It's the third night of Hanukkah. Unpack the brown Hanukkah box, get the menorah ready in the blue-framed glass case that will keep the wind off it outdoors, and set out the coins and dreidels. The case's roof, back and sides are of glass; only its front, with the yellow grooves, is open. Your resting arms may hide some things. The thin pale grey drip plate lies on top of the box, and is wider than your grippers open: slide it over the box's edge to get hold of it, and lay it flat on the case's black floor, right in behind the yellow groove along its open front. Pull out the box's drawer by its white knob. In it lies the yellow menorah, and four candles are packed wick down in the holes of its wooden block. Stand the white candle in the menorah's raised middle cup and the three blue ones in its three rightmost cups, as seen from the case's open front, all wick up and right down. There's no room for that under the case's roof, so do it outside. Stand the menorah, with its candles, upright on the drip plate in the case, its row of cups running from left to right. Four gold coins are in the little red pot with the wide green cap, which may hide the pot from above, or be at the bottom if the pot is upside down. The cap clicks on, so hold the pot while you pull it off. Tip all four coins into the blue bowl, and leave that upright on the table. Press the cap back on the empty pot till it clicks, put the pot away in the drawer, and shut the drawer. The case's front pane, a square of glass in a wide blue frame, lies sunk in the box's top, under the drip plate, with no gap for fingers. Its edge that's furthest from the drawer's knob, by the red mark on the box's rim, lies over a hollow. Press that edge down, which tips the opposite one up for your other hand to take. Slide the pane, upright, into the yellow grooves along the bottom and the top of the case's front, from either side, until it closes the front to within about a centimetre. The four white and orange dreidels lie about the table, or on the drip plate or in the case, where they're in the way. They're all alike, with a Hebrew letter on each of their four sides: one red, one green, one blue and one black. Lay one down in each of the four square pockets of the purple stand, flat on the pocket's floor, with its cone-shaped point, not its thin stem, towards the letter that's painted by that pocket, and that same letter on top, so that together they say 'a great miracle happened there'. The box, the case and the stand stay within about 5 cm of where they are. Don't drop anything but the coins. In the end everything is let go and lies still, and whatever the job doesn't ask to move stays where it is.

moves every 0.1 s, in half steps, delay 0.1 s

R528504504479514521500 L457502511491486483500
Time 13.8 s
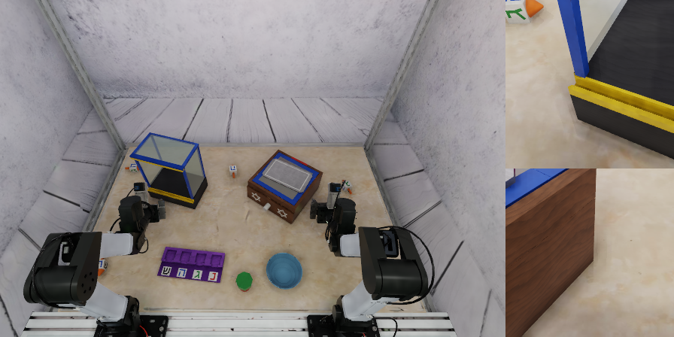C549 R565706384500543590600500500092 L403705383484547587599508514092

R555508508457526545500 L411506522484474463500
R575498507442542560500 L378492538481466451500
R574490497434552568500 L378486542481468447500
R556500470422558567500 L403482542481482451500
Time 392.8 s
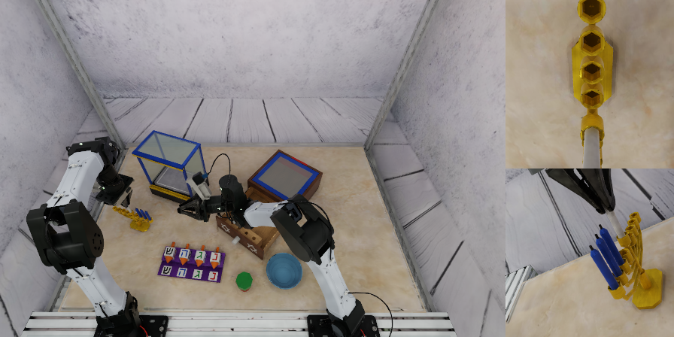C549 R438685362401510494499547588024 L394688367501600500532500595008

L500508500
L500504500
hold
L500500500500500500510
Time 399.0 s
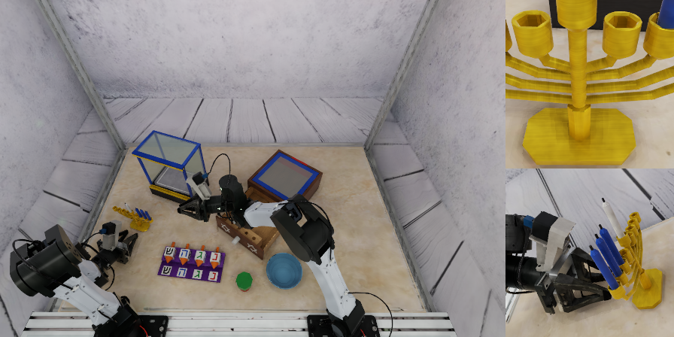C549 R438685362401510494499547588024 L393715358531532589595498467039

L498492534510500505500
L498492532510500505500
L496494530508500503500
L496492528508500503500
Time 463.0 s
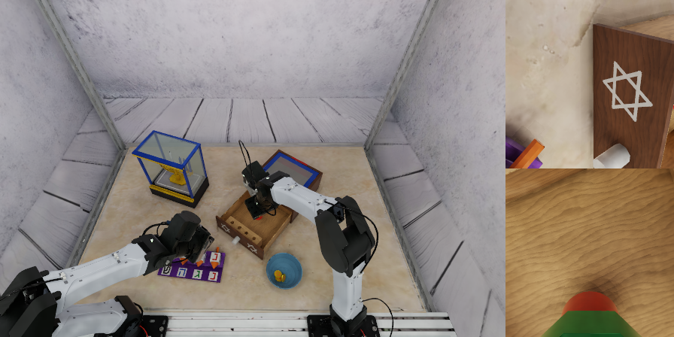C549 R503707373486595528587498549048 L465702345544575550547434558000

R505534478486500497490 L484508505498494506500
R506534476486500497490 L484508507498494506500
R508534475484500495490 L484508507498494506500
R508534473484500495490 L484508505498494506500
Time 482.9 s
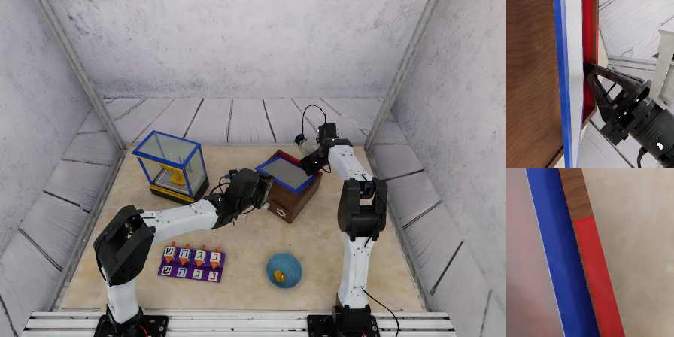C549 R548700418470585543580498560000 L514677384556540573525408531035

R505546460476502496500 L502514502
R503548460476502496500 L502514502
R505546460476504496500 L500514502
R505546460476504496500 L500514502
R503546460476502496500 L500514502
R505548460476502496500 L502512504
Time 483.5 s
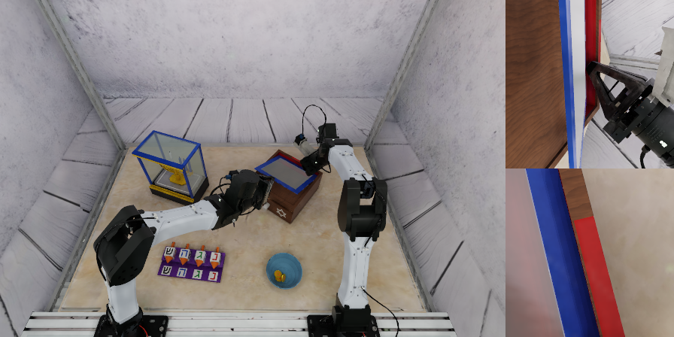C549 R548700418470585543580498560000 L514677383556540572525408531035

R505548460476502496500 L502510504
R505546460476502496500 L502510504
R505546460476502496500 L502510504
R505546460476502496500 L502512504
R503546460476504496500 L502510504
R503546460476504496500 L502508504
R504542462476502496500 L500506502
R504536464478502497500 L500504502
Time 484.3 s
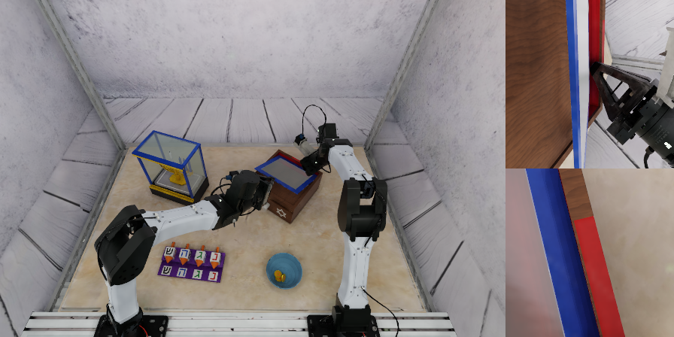C549 R548700418470585543580498560000 L514678383556540572525408531035

R504530466478502497500 L500504502
R504526466480502497500 L500504502
R502520468482502497500 L500504502
R502514470482502497500 L500504502
R502510472484502499500 L500504502
R500504474486502499500 L500504502
R501500478488502499500 L500504502
R501494480490502499500
R499490482490502499500
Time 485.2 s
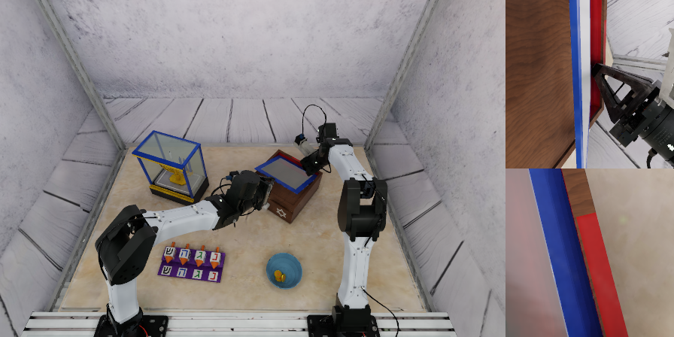C549 R548699417470586542580498560000 L514679383556541572526409532035

R499484484492502501500
R499480488496502500500
R500476494
R498454496
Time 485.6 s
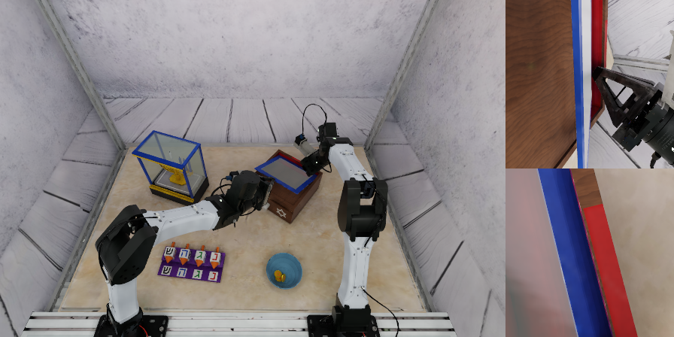C549 R548699416470586540580500560000 L514679383556541572526409532035

R498432496
R498414500
R500410502
R502420498
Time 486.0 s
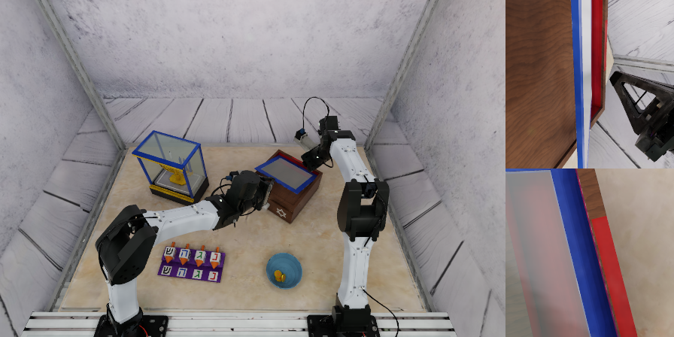C549 R548688416470586541579499561000 L514679383556541572526409532035

R502430494
R501458492
R501480492
R501496492
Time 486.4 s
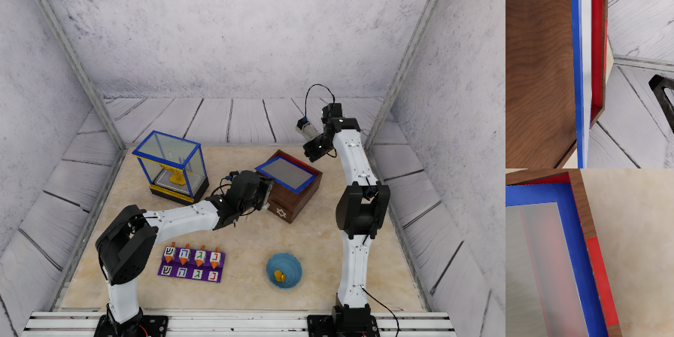C549 R548680415470586540579500561000 L514679383556541572526409532035

R502496498
R502490506
R503486508
R503486508
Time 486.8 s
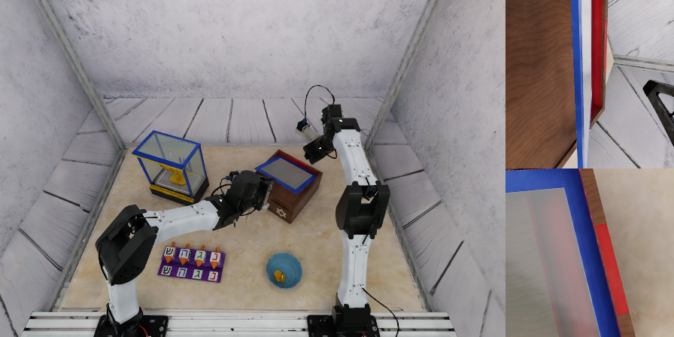C549 R548681414470588538579501561000 L514679383556541572526409532035

R503486510
R503486510
R503486510
R503486510
R503486510
R503486508
R503488508
R503488508
R503490508
R503490508
R503490508
R503490508
R503490508
R503490508
R503490508
R503490508
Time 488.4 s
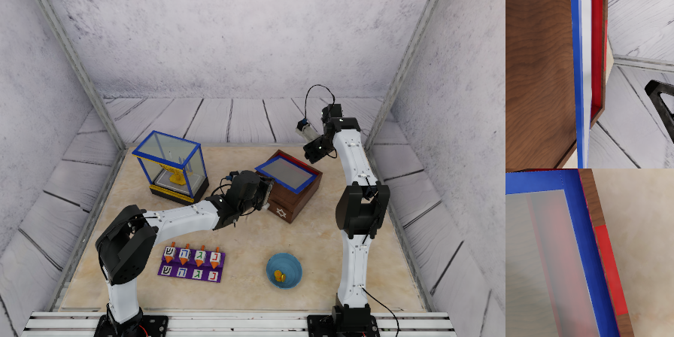C549 R548681414470587538580501561000 L514679383556541572526409532035

R502492506
R502494504
R502496504
R502496504
R498520506
R497544510
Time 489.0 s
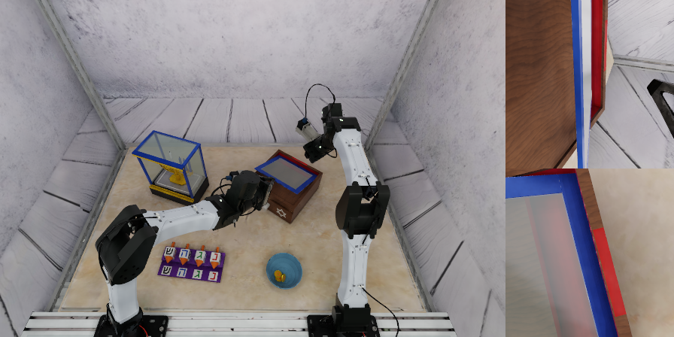C549 R548680415470587539580501560000 L514679383556541572526409532035

R495566510
R491560515506500500500
R491544523514500499500
R492534529518500499500
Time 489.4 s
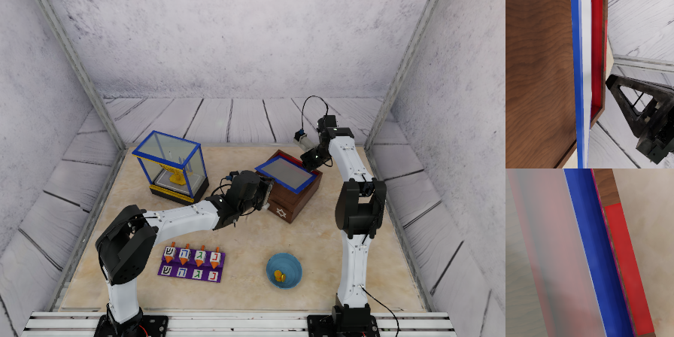C549 R546696414469589533580505560000 L514679383556541572526409532035

R496522524516502499500
R497514520514502499500
R498518506506502500500
R498522496
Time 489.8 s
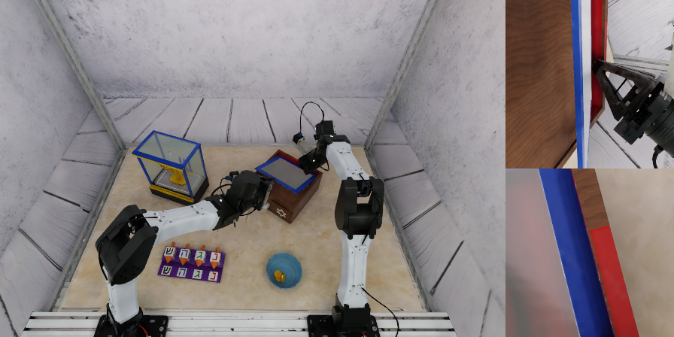C549 R546699419469586541580500560000 L514679383556541572526409532035

R499528488
R499534484
R499540478492500497500
R499548478490500497500
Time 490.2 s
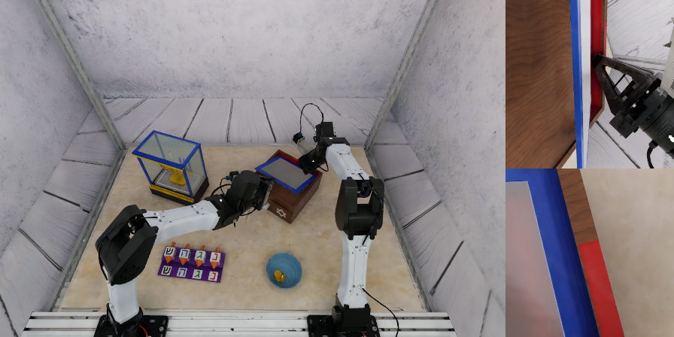C549 R546700420469584544580498560000 L514679384556541572525409532035

R500554474486500497500
R502560470482500495500
R502566466480502495500
R504572462476502496500
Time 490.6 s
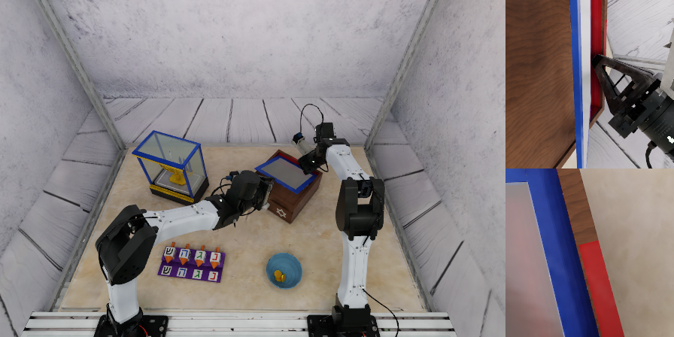C549 R546700420469584544580498560000 L514679384556541572525409532035

R505580460474502494500
R505586456472502494500
R505586456472502494500
R505584456472502494500
R505584458472502494500
R505584458472502494500
R505584458472502494500
R503584458472502494500
R503584458472502494500
R503584458472502494500
R503584458472502494500
R503584458472502494500
R503584458472502494500
R503584458472502494500
R503584458472500494500
R503584458472502494500
R503584458472502494500
R503584458472502494500
R503582458472500494500
R503584458472502494500
R503584458472502494500
R503584458472502494500
R503584458472502494500
R503584458472502494500
R503584458472502494500
R503584458472502494500 L487490483
R503584458472502494500 L474480464
R503582458472502494500 L458472447
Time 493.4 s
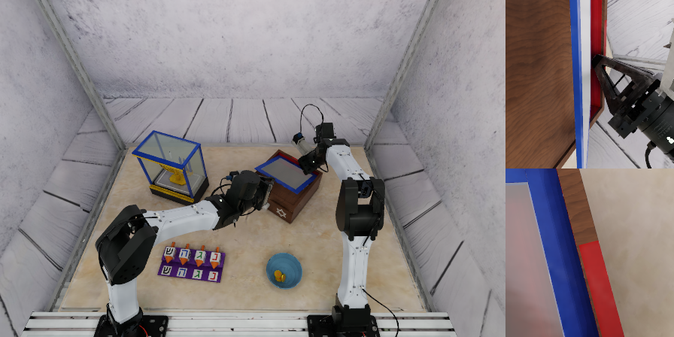C549 R546700420469584545580498560000 L513679383556541572526409532035

R503584458472502494500 L450460435
R503584458472502494500 L465466450
R503584458472502494500 L478486469
R503584458472500494500 L487510483494500504500
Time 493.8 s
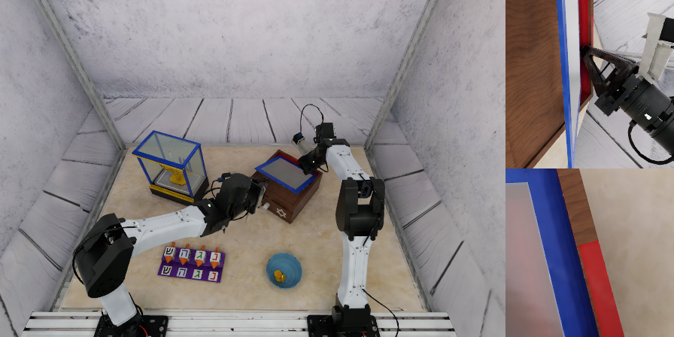C549 R546700420469584545580498560000 L509670377557537573523407529035

R503584458472500494500 L489524485492500507500
R503584458472502494500 L489522485492500505500
R503584458472502494500 L491520487494500504500
R503584458472502494500 L491520487494500504500
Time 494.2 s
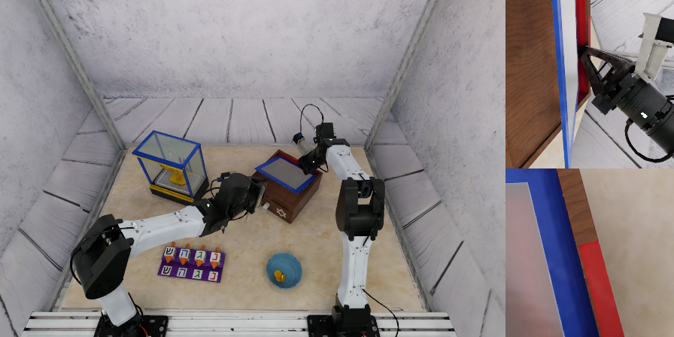C549 R546700420469584545580498560000 L509671376557538573524407529035

R503582458472502494500 L491520487494500504500
R503584458472502494500 L491520487494500504500
R503584458472502494500 L491520487494500504500
R503584458472502494500 L491516487494500502500
R503584458472502494500 L495504490
R503584458472502494500 L498494494
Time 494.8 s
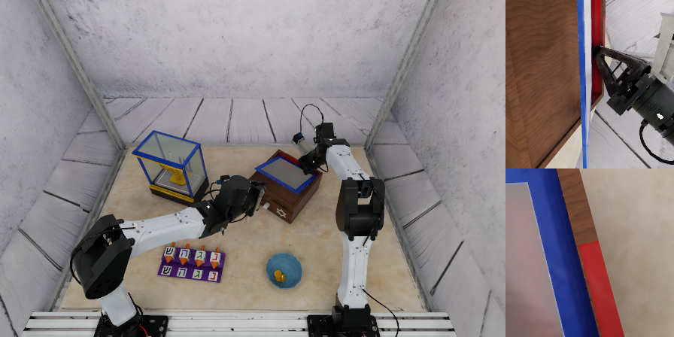C549 R546700420469584545580498560000 L507675375556541572527409532035

R503584458472502494500 L498488496
R503584458472500494500 L498488496
R503584458472500494500 L498488496
R503584458472502494500 L500488496
R503584458472502494500 L500490496
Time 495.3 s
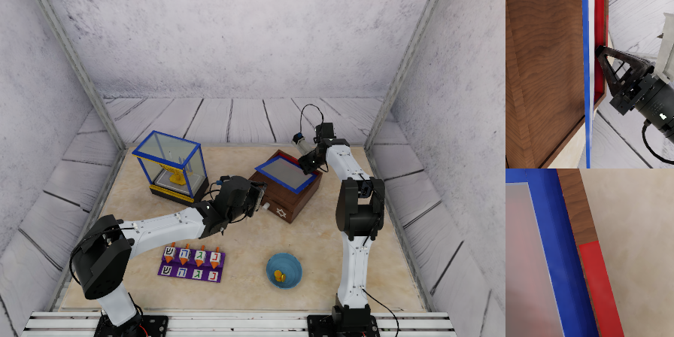C549 R546700420469584545580498560000 L507675375556541572526409532035

R503584458472502494500 L500490496
R503584458472502494500 L500490496
R503584458472502494500 L498490496
R503584458472502494500 L498492498
R503584458472502494500 L498494498
R503584458472500494500
R503584458472502494500
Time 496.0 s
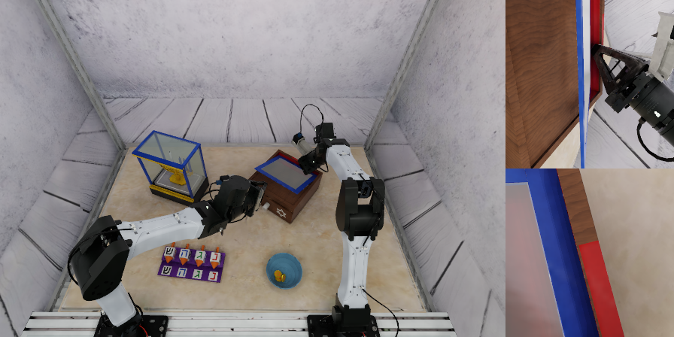C549 R546700420469584545580498560000 L507673375556541572525409532035

R503578460474500496500
R504572462474500496500
R502568462476500496500
R504562464478502495500
R504558466478502495500
R502552468480500495500
R502546470480500495500
R502542472482500495500
R500536474482500495500
R500530474484500497500
R500526476486500497500
R501520478488500497500
R499516480488500497500
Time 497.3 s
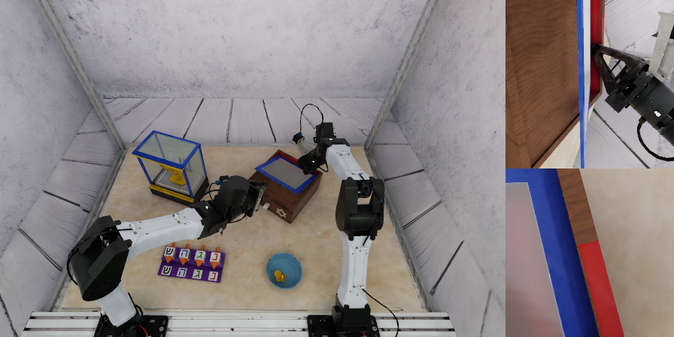C549 R546700420469584544580498560000 L507673375556541572525409532035

R499510482490500499500
R499488482490500499500
R499468482490500499500
R499448484492500499500
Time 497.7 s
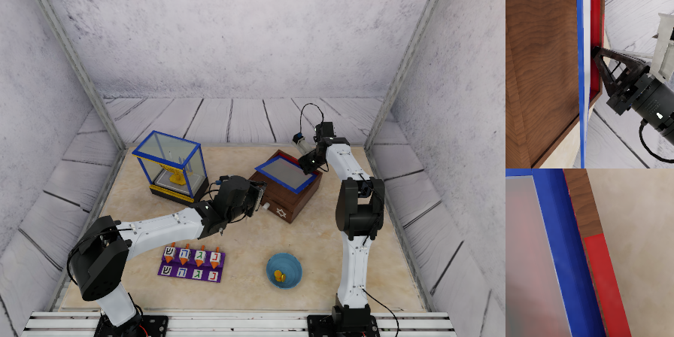C549 R546698418469586541580500560000 L507673375556541572525409532035

R499434490
R499434488
R499440486
R501468484492500499500
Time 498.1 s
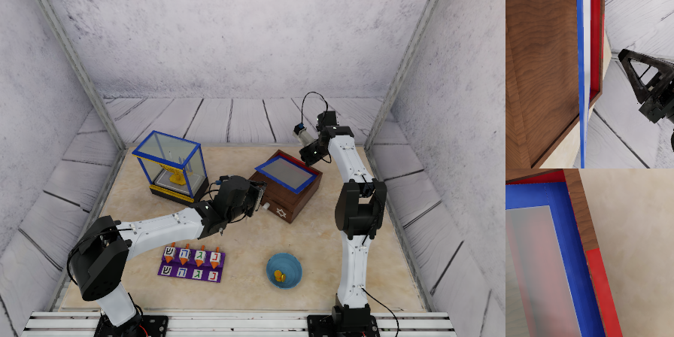C549 R546685419469585543580499560000 L507673375556541572525409532035

R501494484492500499500
R501512484492500499500
R501512490494500498500
R502510494
